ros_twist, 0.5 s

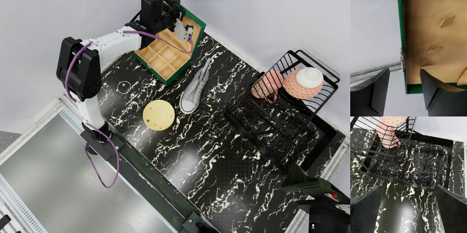R 335 -284 346, 92 19 -34, 20 -98 -2, 84. L 599 392 223, 95 -4 -31, -31 3 -95, 48. Camera 149 -5 763, 18 16 -97, 67 -74 0

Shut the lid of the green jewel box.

right_twist: {linear: {x: 0.000, y: 0.000, z: 0.000}, angular: {x: 0.00, y: 0.00, z: 0.00}}
right_gripper: {position: 0.084}
left_twist: {linear: {x: 0.000, y: -0.002, z: -0.001}, angular: {x: 0.01, y: 0.00, z: 0.00}}
left_gripper: {position: 0.005}
